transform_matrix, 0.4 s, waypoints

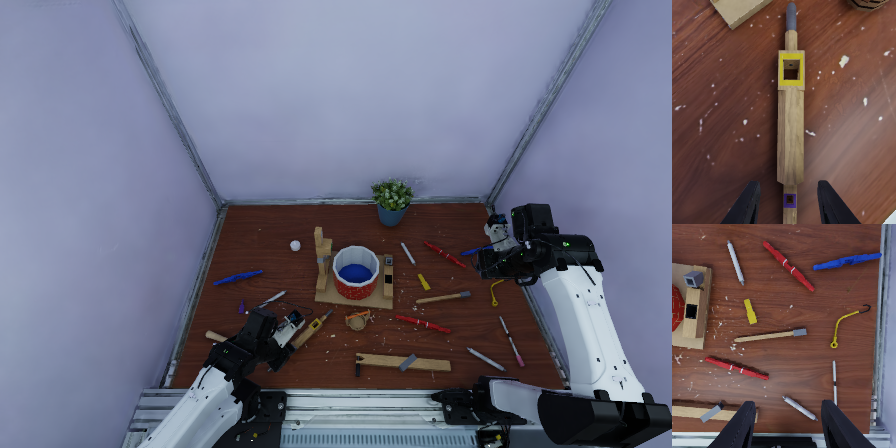R 265 -314 268, 40 0 -92, 1 -100 1, 50. L 144 209 56, 37 -35 -86, -70 -72 -1, 43. Camera -104 50 895, 64 3 -77, 1 -100 -3
right matrix: 0.918 0.008 0.397 0.265 0.009 -1.000 -0.002 -0.314 0.397 0.006 -0.918 0.268; gripper: 0.050
left matrix: 0.615 -0.698 0.367 0.144 -0.605 -0.716 -0.348 0.209 0.506 -0.008 -0.863 0.056; gripper: 0.043

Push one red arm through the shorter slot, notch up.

right matrix: 0.918 0.007 0.396 0.265 0.009 -1.000 -0.003 -0.314 0.396 0.006 -0.918 0.268
left matrix: 0.599 -0.705 0.378 0.153 -0.611 -0.708 -0.353 0.202 0.517 -0.020 -0.856 0.036; gripper: 0.044
